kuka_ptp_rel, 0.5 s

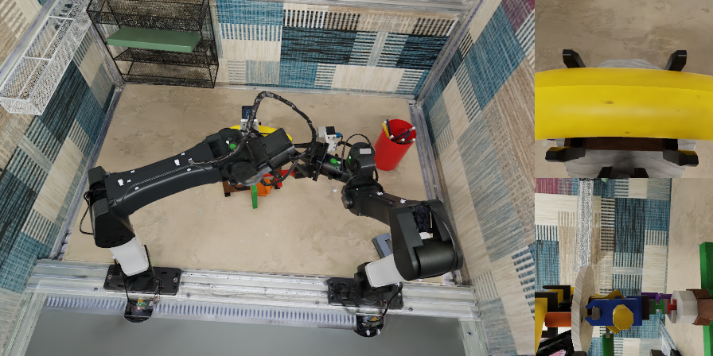R joints 15 83 30 52 -54 87, 311 -80 220, 36 93 -2, 2 -3 -100, 35. L joints -64 97 101 -71 -42 -60, 269 26 274, 72 5 -70, 7 -100 0, 12. Camera -184 -28 946, 49 1 -87, 6 -100 2

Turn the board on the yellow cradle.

R: GRIP(35.4)
L: PTP_REL {A1 -0.70, A2 3.99, A3 5.09, A4 -5.61, A5 -1.41, A6 -6.12}
L: GRIP(0.0)
